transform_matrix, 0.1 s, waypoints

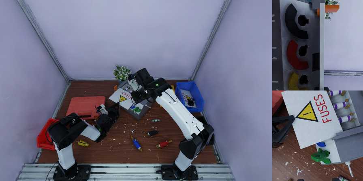R 329 -64 291, 45 33 -83, 59 -81 0, 32. L 381 65 138, 95 -32 -1, 1 0 100, 4. Camera -117 -69 877, 64 1 -77, 0 -100 -1
right matrix: 0.673 0.586 0.452 0.329 0.484 -0.810 0.330 -0.064 0.559 -0.004 -0.829 0.291; gripper: 0.032
left matrix: 0.318 0.009 0.948 0.381 0.948 -0.005 -0.318 0.065 0.002 1.000 -0.010 0.138; gripper: 0.004

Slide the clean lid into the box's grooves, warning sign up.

right matrix: 0.678 0.579 0.454 0.329 0.477 -0.815 0.328 -0.065 0.560 -0.006 -0.829 0.291
left matrix: 0.385 -0.010 0.923 0.381 0.923 0.011 -0.385 0.065 -0.007 1.000 0.013 0.144; gripper: 0.000
